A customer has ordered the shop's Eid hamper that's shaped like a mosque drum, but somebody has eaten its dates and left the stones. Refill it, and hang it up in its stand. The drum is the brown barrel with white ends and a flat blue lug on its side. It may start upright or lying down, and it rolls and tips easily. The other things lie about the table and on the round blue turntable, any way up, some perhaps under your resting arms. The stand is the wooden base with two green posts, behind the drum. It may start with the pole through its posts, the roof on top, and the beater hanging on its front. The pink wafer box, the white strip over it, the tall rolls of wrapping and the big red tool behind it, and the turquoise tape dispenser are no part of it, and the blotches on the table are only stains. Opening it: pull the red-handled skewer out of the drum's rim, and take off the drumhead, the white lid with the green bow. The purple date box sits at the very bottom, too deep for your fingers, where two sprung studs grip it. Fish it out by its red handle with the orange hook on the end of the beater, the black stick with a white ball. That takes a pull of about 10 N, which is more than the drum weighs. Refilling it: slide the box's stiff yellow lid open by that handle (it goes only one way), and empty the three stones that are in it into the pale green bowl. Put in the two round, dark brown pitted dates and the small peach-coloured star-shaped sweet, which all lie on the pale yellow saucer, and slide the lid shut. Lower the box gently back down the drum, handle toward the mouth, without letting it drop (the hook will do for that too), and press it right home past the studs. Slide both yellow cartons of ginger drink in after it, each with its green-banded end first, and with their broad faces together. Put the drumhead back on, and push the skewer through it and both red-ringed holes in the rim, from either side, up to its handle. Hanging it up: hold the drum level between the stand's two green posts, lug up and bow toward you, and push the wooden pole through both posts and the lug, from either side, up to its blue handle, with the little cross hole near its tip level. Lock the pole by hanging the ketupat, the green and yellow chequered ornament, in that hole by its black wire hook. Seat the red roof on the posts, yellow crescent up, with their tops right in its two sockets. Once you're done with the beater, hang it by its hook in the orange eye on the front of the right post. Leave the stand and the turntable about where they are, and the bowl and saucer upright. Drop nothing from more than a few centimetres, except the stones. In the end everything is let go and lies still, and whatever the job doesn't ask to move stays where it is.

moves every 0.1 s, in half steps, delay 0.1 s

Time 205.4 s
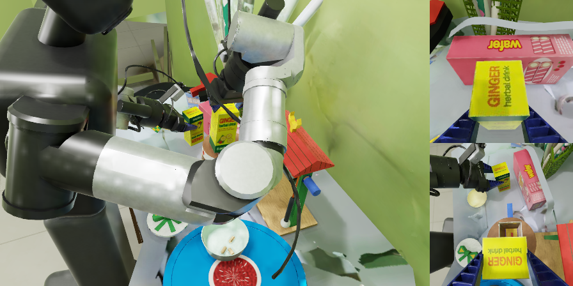C541 R511624423475582552595509531054e514589332 L487681481571553547555500417047e375628458

R507500505
R508500503e502484502
R508498503498500502490e502484502
R512498504
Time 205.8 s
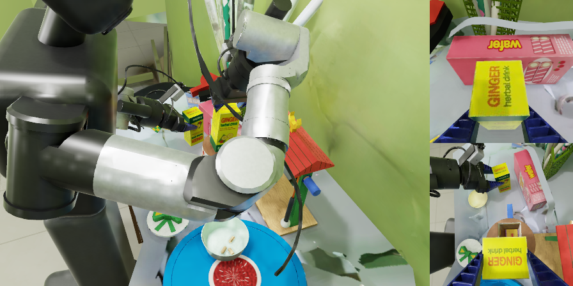C541 R513625424473581552594511531054e514588333 L487682481571553547555500417047e375628458

R507500505500500502490
R507500505499500504490
R510500504
R508500503
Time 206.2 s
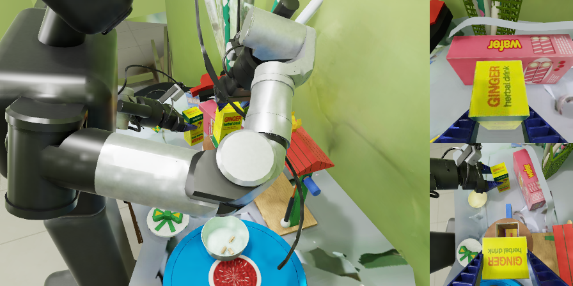C541 R514625425472581551594513531054e514587334 L487682481571553547555500417047e375628458

hold
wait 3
R500502502
R500506502
R500506500
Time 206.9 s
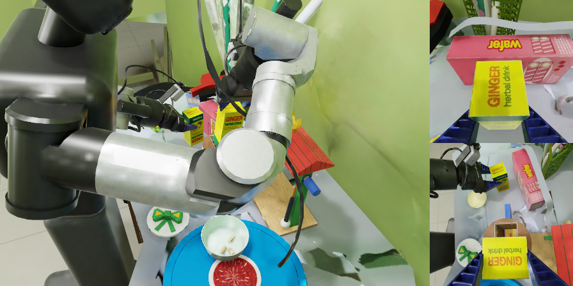C541 R515625425472581551594513531054e515587335 L487682481571553547555500417047e375628458

R500508500
R500510502
R498508500500502502490
R502504502
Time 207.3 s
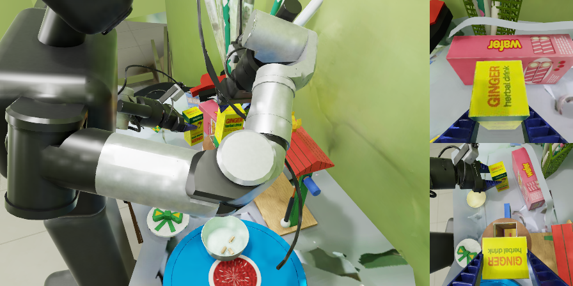C541 R515627425472581551594514531054e514587335 L487682481571553547555500417047e375628458

R508502503
R508500503
R500502500501500496490
R494504497503500494490
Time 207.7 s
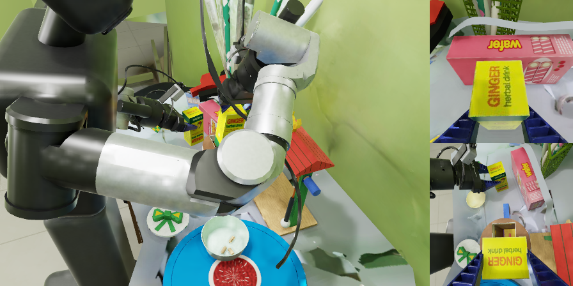C541 R516627425472581551594514530054e514588335 L487682481571553547555500417047e375628458

R494506497503500494490
R494504497503500494490
R494504499503500494490
R494504497501500494490
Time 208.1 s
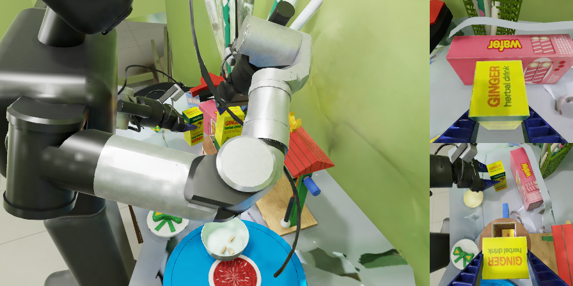C541 R515628425474582552595510531054e514588333 L487682481571553547555500417047e375628458

R492504497501500494490e499494484
R492504497503500494490
R492504497503500494490
R492506497503502494490
